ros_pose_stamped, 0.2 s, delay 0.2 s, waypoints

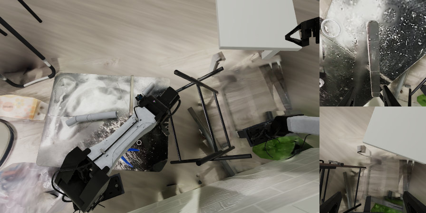R 280 -442 320, 48 1 -88, 0 -100 -1, 95. L 201 77 56, 1 2 -100, 31 -95 -1, 42. Camera 101 90 749, 22 -7 -97, -32 -95 0
right_pose: {position: {x: 0.2802, y: -0.4424, z: 0.3198}, orientation: {x: -0.969, y: 0.003, z: -0.246, w: 0.004}}
right_gripper: {position: 0.0946}
left_pose: {position: {x: 0.2006, y: 0.0775, z: 0.0561}, orientation: {x: -0.987, y: -0.158, z: -0.007, w: 0.009}}
left_gripper: {position: 0.0423}

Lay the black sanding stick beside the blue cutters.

right_pose: {position: {x: 0.2801, y: -0.4423, z: 0.3198}, orientation: {x: -0.969, y: 0.003, z: -0.246, w: 0.004}}
left_pose: {position: {x: 0.2094, y: 0.0663, z: 0.0523}, orientation: {x: -0.988, y: -0.156, z: -0.007, w: 0.005}}
left_gripper: {position: 0.0424}
